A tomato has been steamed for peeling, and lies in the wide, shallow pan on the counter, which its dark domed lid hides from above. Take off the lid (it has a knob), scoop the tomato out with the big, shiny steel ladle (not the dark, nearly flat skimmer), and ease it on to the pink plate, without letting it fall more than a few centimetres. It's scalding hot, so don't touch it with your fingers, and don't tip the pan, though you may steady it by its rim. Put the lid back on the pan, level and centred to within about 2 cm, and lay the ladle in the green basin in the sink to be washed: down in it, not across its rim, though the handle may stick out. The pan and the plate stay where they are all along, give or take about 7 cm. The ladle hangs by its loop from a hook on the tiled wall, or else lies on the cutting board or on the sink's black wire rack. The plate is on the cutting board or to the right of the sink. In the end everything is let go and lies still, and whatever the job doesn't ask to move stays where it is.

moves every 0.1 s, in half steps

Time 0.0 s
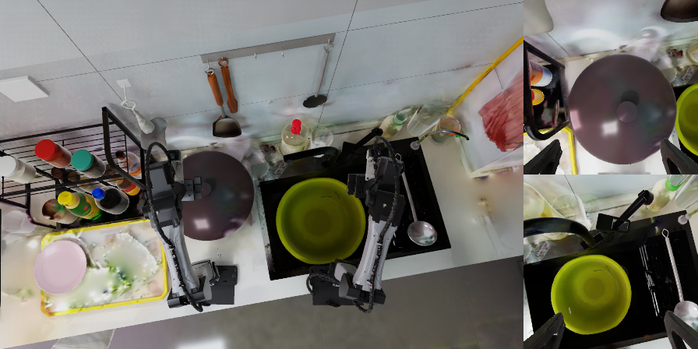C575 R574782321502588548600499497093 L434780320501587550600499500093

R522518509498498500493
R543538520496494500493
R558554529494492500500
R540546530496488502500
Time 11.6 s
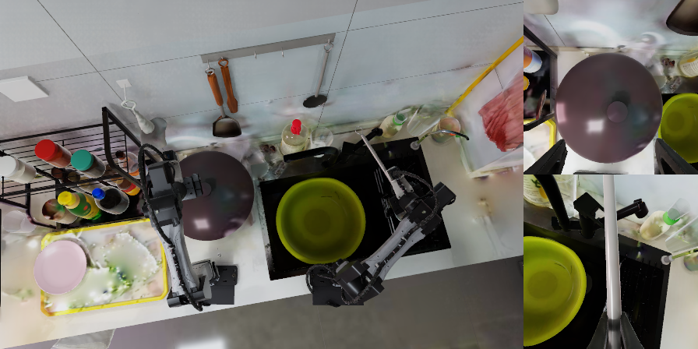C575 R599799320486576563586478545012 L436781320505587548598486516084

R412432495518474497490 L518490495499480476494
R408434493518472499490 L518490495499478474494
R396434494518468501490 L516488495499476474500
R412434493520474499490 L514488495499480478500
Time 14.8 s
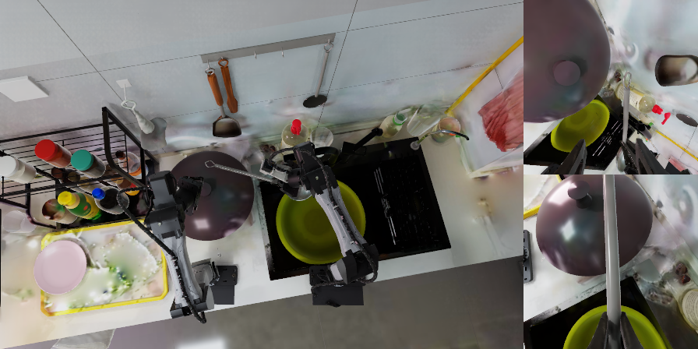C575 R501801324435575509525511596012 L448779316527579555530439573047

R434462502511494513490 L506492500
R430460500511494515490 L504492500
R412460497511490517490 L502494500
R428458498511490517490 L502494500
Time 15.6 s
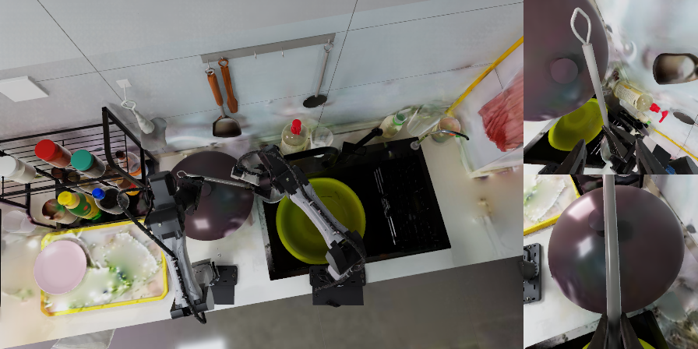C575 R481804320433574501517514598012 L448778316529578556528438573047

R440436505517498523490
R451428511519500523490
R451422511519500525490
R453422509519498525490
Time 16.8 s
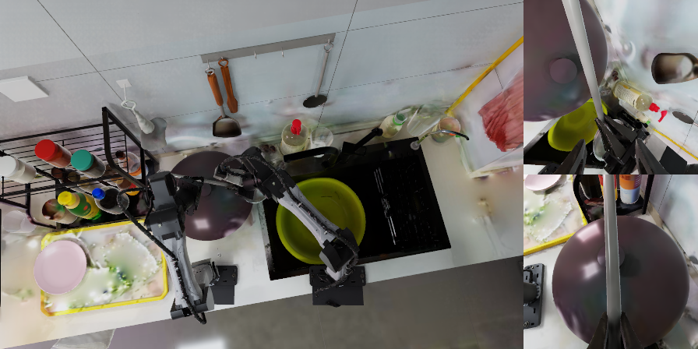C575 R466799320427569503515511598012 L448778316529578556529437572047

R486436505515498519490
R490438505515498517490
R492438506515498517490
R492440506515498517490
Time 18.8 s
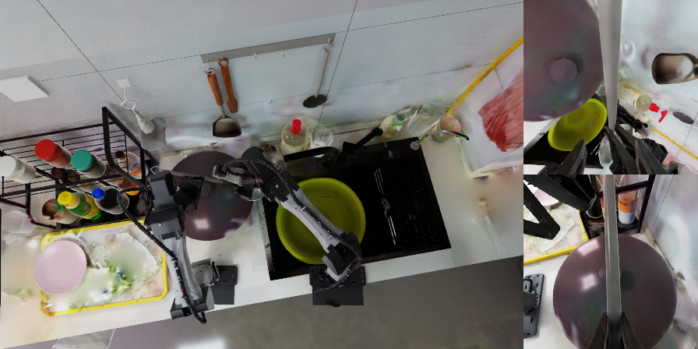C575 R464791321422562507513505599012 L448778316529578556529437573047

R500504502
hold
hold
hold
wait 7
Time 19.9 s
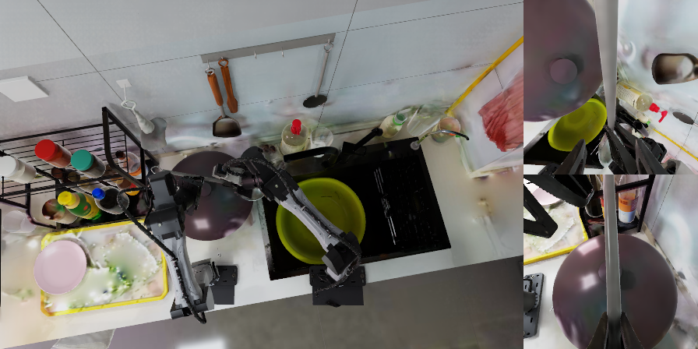C575 R464792321422562507513505599012 L448778316529578556529437573047

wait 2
L502508504514496503500
L503516510528492508500
L507524512537488512500
L503518518545486515500
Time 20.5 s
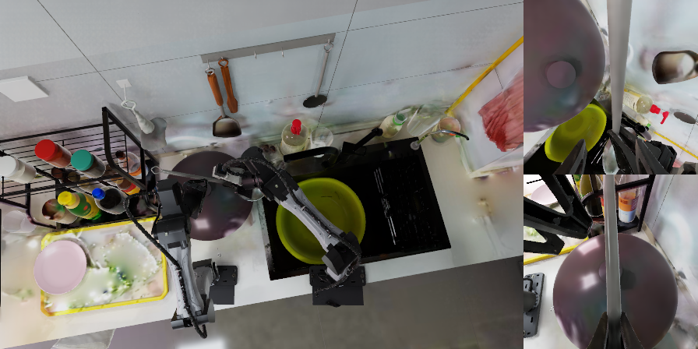C575 R464792321422562507513506599012 L451782315525573564531431566047

L498510532549484515495
L492510540549482513495
L492508544541482510492
L490502543532486508494
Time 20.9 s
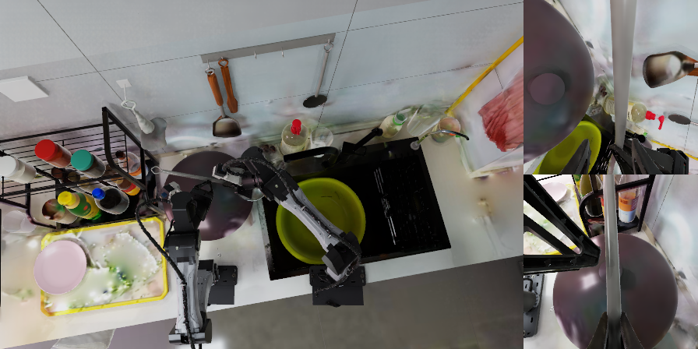C575 R464792321422562507513506599012 L452786318518560578533422552039

L490494541526488505500
L490496536518490503493
L492504528510492501493
L497508524506496500500
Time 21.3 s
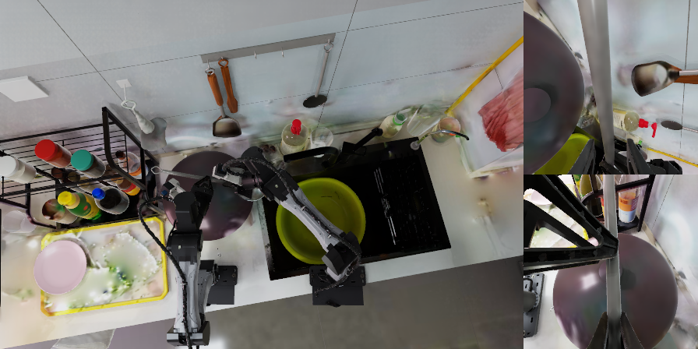C575 R464792321422562507513506599012 L452785322514553583533418547031

L497512524
L499518522
L499516514
L500512508
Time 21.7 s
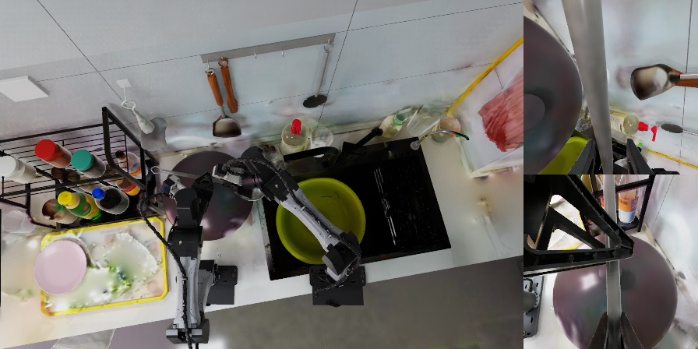C575 R464792321422562507513505599012 L452786325514553584533418547031

L498510504502498500469
L498508504502498500469
L498506504502498500489
R500504496 L500506502500500500490
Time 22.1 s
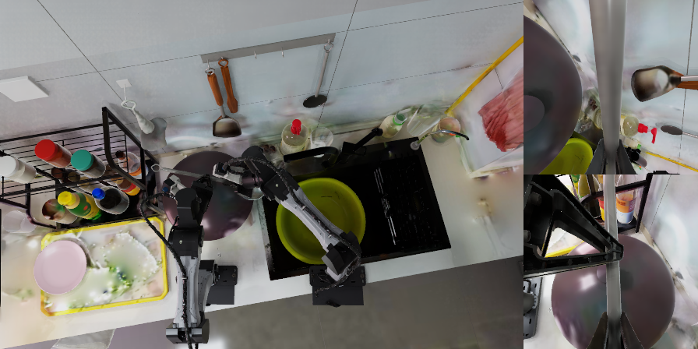C575 R464791322422562508514505599012 L451787325513553584531417547011

R500502494 L500506500500500502490
R500502494 L500504500500500502490
R500502494 L498504500
R498500494 L498504500
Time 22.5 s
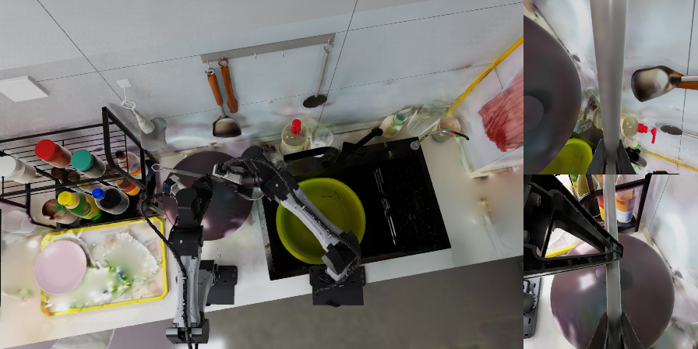C575 R465792322422563509515505599012 L452787325514552584531417546011

R498500494 L498504500
R498500494
R498500494
R498500494
R498500494
R498500494
R498500494
R498500494
R498500494
R498500494
R500500496
R500500496
R500500494498498500531
R500500496498498500531
R500500498500498500523
R507504510 L506488500504500492490
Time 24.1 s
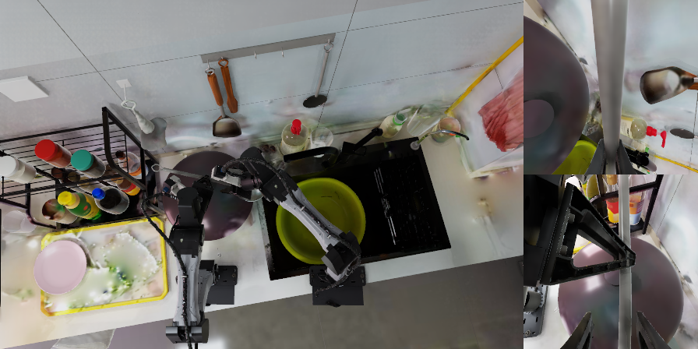C575 R463791319421561504511507599041 L450790325511556582535420549011

R509504517502506496500 L508482502505500490490
R509504517502506496500 L508482500507500490490
R509504515502506496500 L506482502506500492490
R505502512504506496500 L506482502506500494490
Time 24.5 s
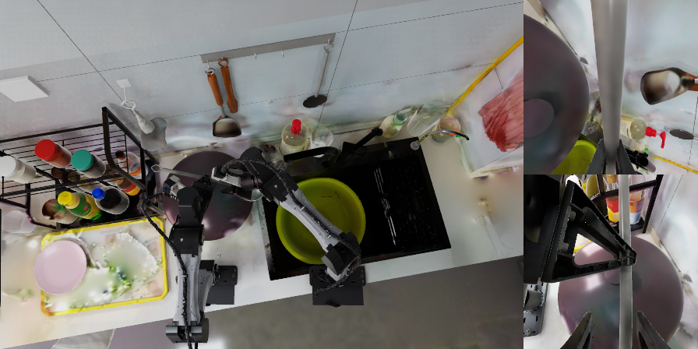C575 R464792319422562504511507599041 L451790325511556582534420550011

R524486509502504498500 L506484502504502494490
R540470504 L506486502504502496490
R554454499 L504486502
R559436491 L502486504
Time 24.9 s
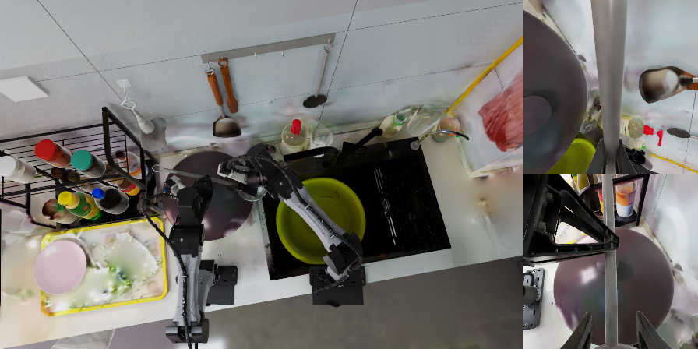C575 R469791322424564507515507599041 L451790325512555582532419549011

R539442484504496504500 L491486489504486500490
R519462481502494504500 L481488477504470500490
R503484482498494504500 L472490464502456502490
R497494484496494502500 L456500458498446502490
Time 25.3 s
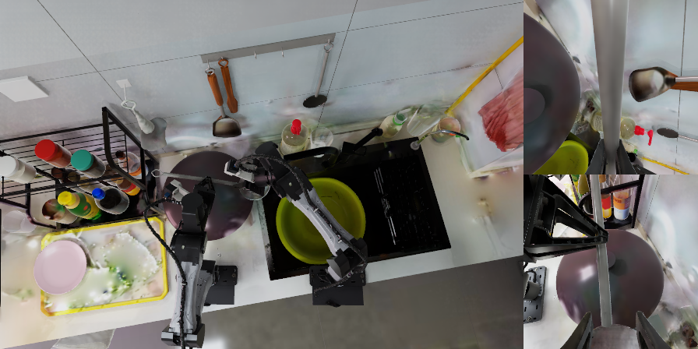C575 R474785321423564509515504599041 L453785322507550586527416547011

R497492486498496504500 L438510455492440506490
R495492488 L426508454489436509490
R495492490 L413494449491440520490
R496492492 L401480444492444530490
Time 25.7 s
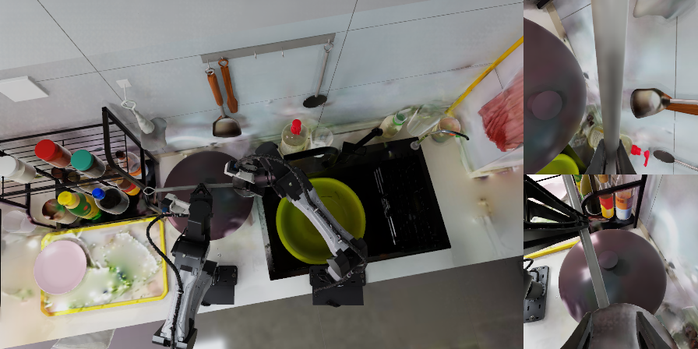C575 R474785321423563508514506599041 L446782316487550586517416551011

R496494494 L418488455490458528490
R498496496 L416486455488462531490
L414486453486464535490
L422486456488468533490
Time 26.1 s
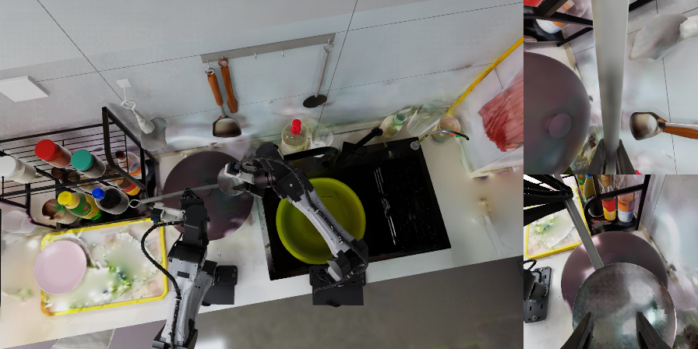C575 R474784320422562507513505599041 L437777311468547582517417554011

R498504502 L419480451488468537490
R498504502 L415476449486468541490
R500504502 L422480454484472537490
R482522505496510492511 L421474452484470539490
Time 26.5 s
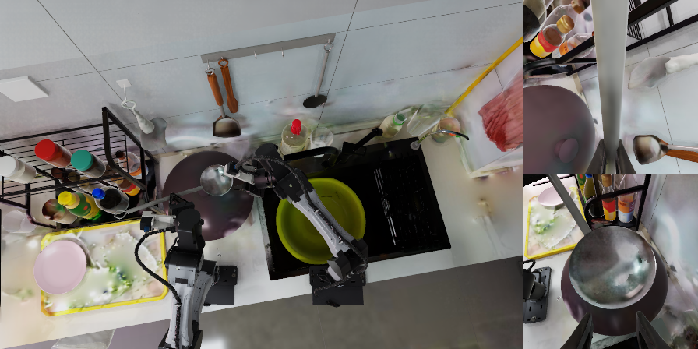C575 R474784320422562507513505599041 L428773307454543578520420556011

R462538508493520484511 L421472450484470541490
R457540510493522482506 L430478454484474537490
R451552519493530478511 L427472452484472539490
R450556531495536476511 L425464452486472539490
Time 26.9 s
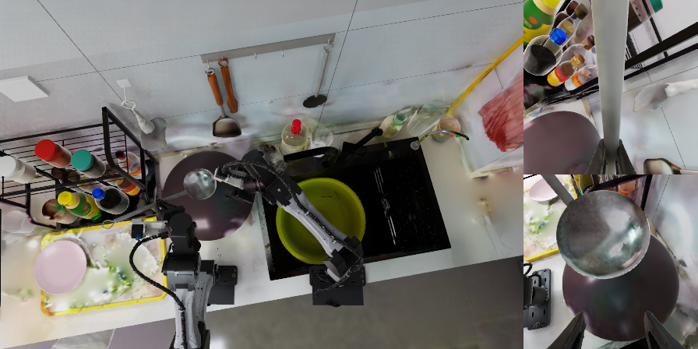C575 R467788317427567508518508598056 L419769301440538571524424561011

R458542532499534480506 L434466458488476535490
R454542530501536482511 L434460458488476537490
R452544527503542480511 L434456460488476537490
R456538528503538484506 L440464467488480533490
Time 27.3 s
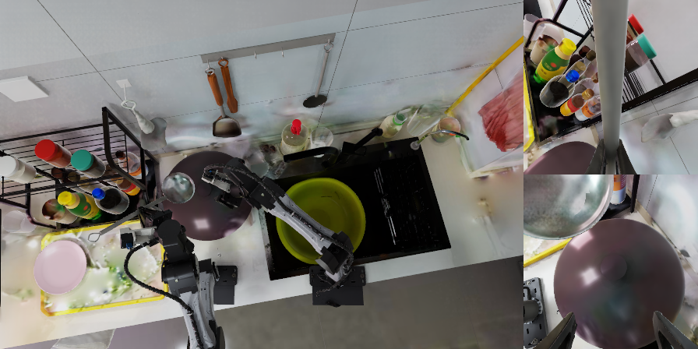C575 R458796316436575517533507594072 L407761294424527559526430566011

R453546525505536486509 L465480482489488523490
R460548530505536486509 L486494499489498513490
R460544530507534488505 L496508506488502507490
R464540530506526492500 L494512504488500505490
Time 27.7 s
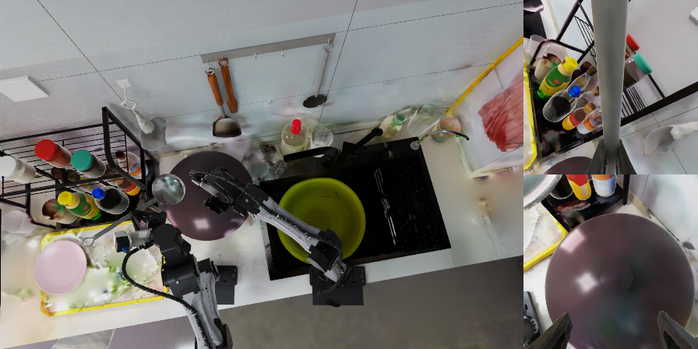C575 R453802316443579523544505590081 L404758292421523557528432567011

R474536531506522494500 L496514504490500503490
R482530533506516496500 L494514502490498503490
R484530531506514498500 L494514502492498502490
R482530527506510498500 L494514502492498502490
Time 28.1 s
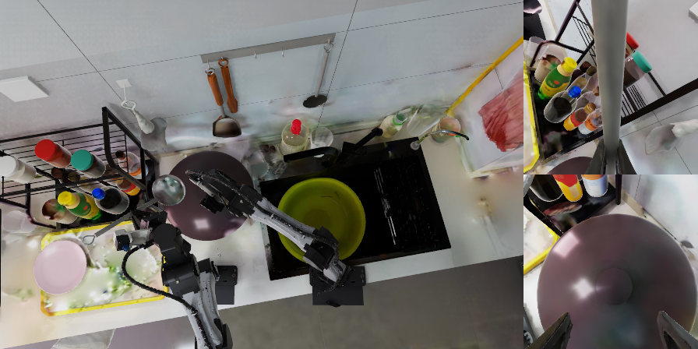C575 R450805318446579528550503587081 L404759292421523557530434569011

R485534521504508496500 L494512500494496500490
R485542519502508494500 L496508500
R487546517502508492500 L496504500
R489546517502508492500 L496502498
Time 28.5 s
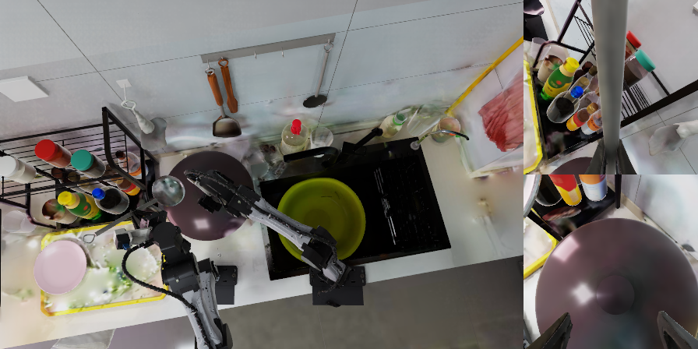C575 R447807319445578530550503586081 L404759293420524556530435570011

R493540516502506492500 L498502498
R497534516500506494500
R497530516500506494500
R499530514500506494500
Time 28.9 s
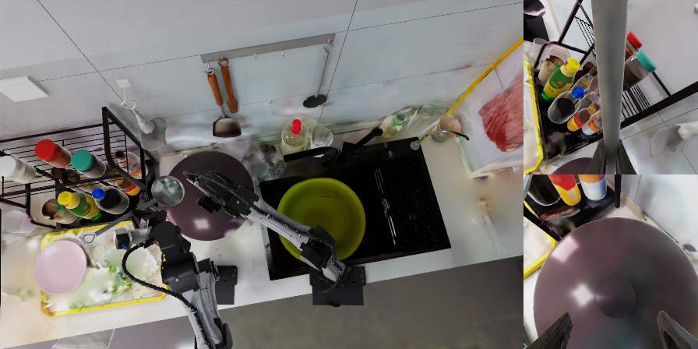C575 R447808319445578530551503586081 L404760293420524555530436571011

R499530516500506494500
R499530514500506492500
R499526512500504494500
R501516510
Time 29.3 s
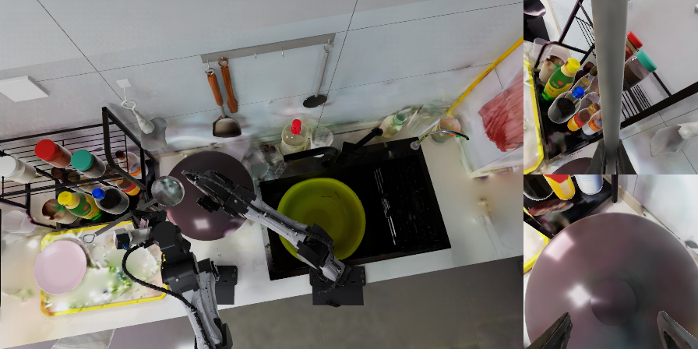C575 R447812320448580530552502585081 L404760292420524555529436571011

R502500506
R502494504
R502494502
R502496502
R502496502
R500496502
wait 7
R494510502 L495498490
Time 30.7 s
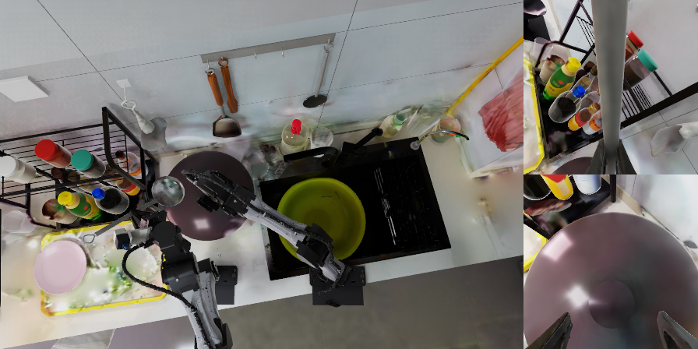C575 R446812320448580531553501585081 L404760292420525555529436571011

R490522505 L491498481
R486530507 L489498477
R490534505 L501496488502508502490
R490540505500500496493 L506498494500512502490
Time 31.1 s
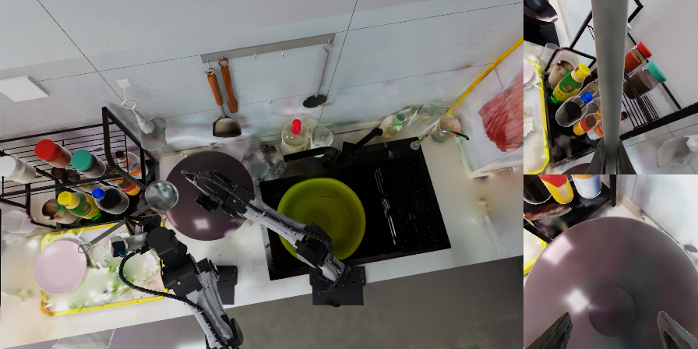C575 R445812321447578532553501585081 L400760288417524550524435572011

R492540504498500496493 L506500500498514502490
R490540505498500496495 L504502498498512502490
R490538503 L504500496498512504490
R490540503 L506500498500512504490
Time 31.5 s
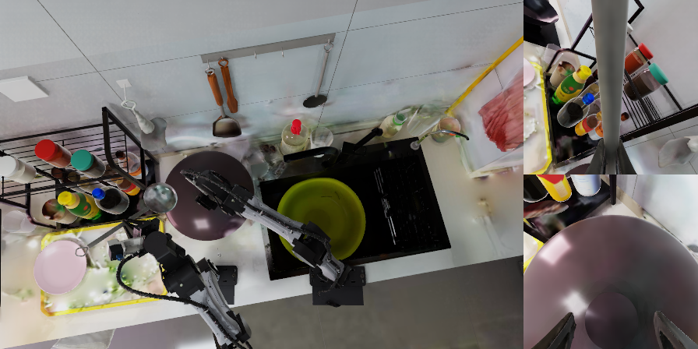C575 R444816322447579532553501585074 L399759285417524551524434571011

R490538503 L506502498500512504490
R492534502 L508504504498512502490
R494530500 L507504510498512502490
R498526498 L509506513498512502490
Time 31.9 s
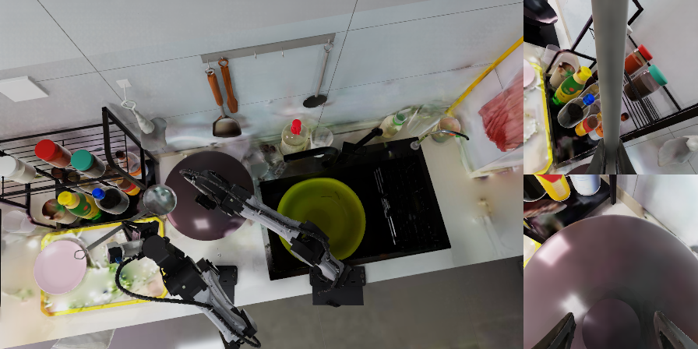C575 R443817322447579532553501585074 L399759284418524552525434571011

R498524498498500496460 L507506510498510502490
R498522498498500496460 L506506508498508502490
R498516498500500498460 L506504508498506502490
R500514498500502498460 L504504506498506502490
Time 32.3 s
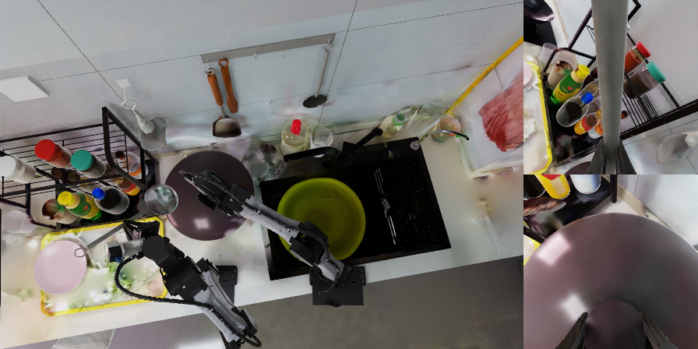C575 R443818322447579532553501585048 L400759285419524554527435571011

R500514500500502498460 L502504504
R502514498500500496460 L502502504
R504512496
R504514496
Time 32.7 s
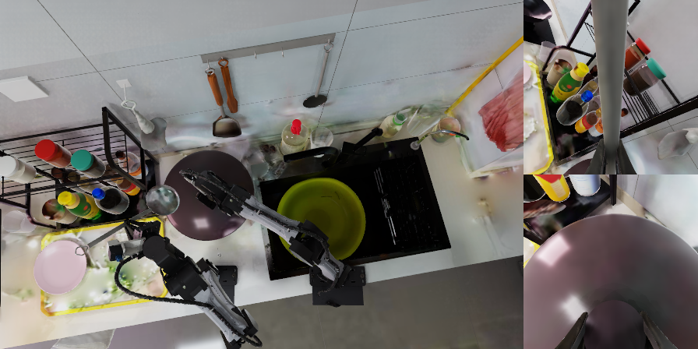C575 R442818323446578532553501585048 L400760285420525555529435571011

R504512496
R506512496
R506512496
R506512496
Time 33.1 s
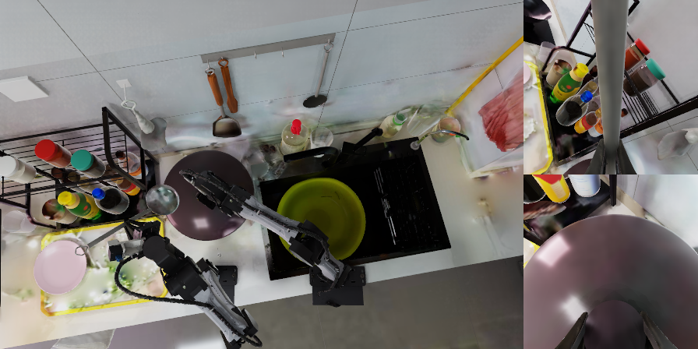C575 R442818323446578533553501585048 L400760285420524555529435571011

R506512496
R506512496
R506512496
R506512496
R506512496
R506512496
R506512496
R510480497
R514448497496502494490
R540428496492506494490
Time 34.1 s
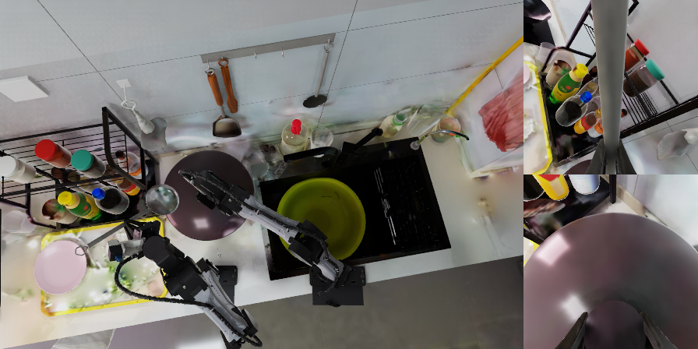C575 R443818322449580531553501585048 L400760286420524555529435570011

R566410498490510493490
R588402499490514499490
R600396498488518501490
R608390498488522507490
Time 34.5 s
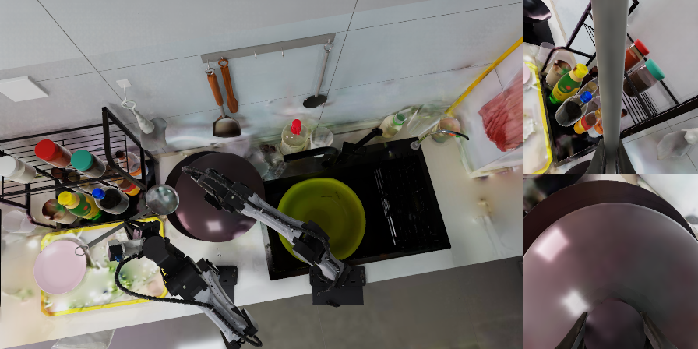C575 R454818321461588527557500582048 L400760286420524555529435570011

R578392500493518516490
R572392494493518520490
R567390490495518524490
R575386486493522524490
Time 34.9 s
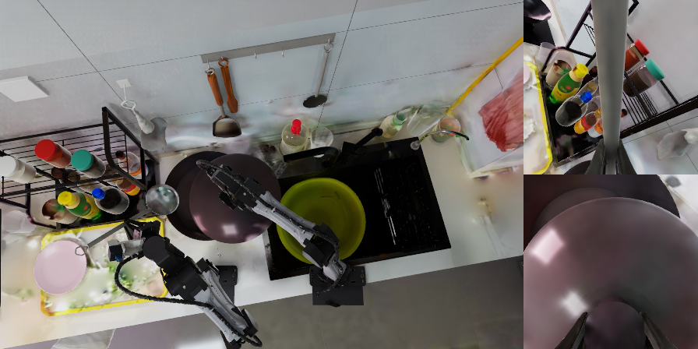C575 R468815319469592524563501577048 L400760286420524555529435570011

R559388489497518526490
R559390487497520526490
R559392483498518528490
R569390478496520528490
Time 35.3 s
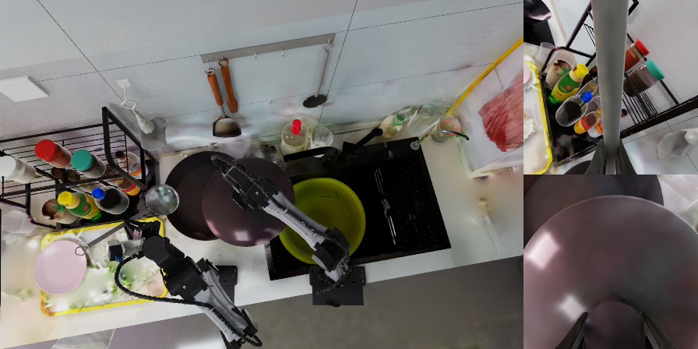C575 R480813317474595520570504571047 L400760286420524555529435570011

R551394483498516528490
R553396485500518528490
R555402483502520528490
R567402478503522526490
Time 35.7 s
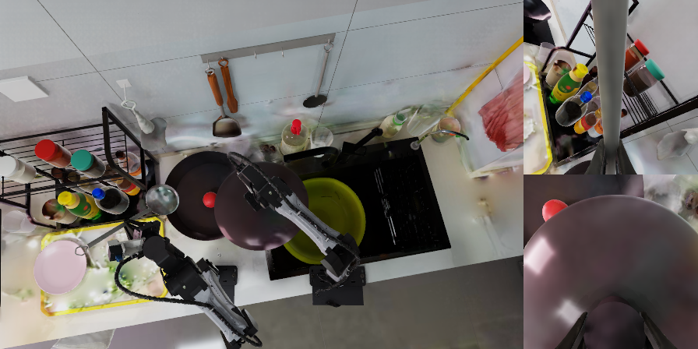C575 R491810314478596517576506565047 L400760286420524555529435570011

R547404479504518528490
R551404485509520527490
R555410487511520525490
R569414484511524523490
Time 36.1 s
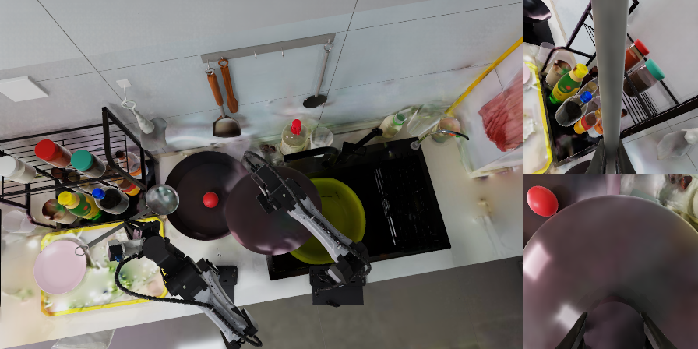C575 R502807311481597516582506557047 L400760286420524555529435570011

R553416487511518523490
R557416489515520523490
R561416491519522521490
R573418488521526519490
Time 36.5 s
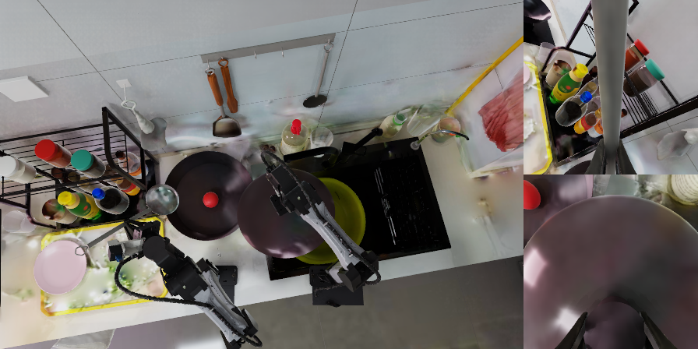C575 R513804309484597516587506550047 L400760286420524555529435570011

R557420491521522519490
R559420491523522517490
R563424489525524517490
R575424484527526516490
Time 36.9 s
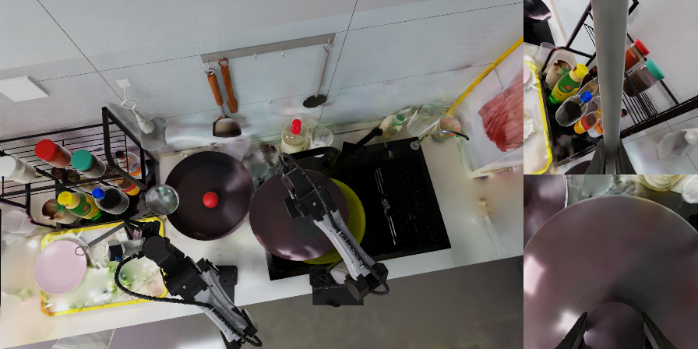C575 R522801307487597520590503542047 L400760286420524555529435570011

R559426487525522517490
R559424485529524516490
R561426485531526514490
R573424480533528512490
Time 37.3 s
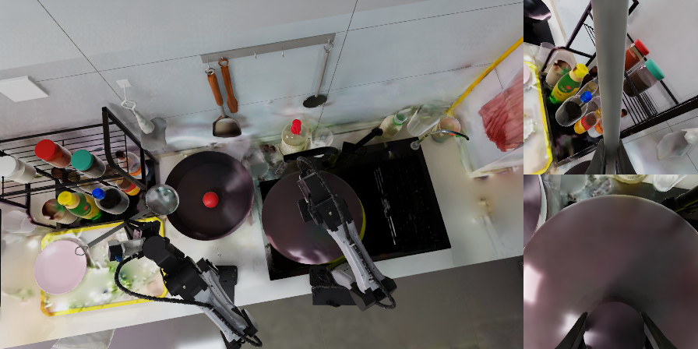C575 R534796303492596526595499531047 L400760286420524555529435570011

R557428485531524514490
R557422487537524512490
R559420489541526510490
R559418489543526510490
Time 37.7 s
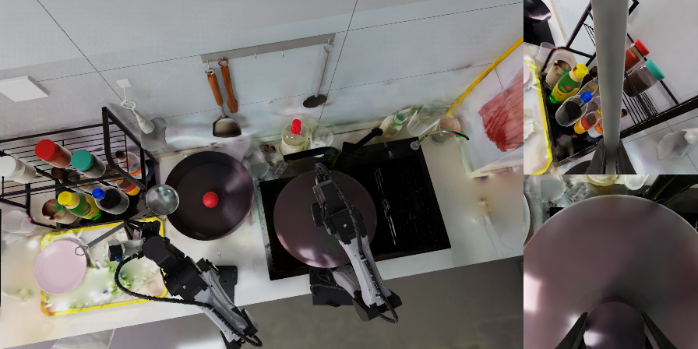C575 R544792300497594534598495520047 L400760286420524555529435570011

R568400494554532509490
R570388500560534507490
R571374512566536506490
R571360524572538504490
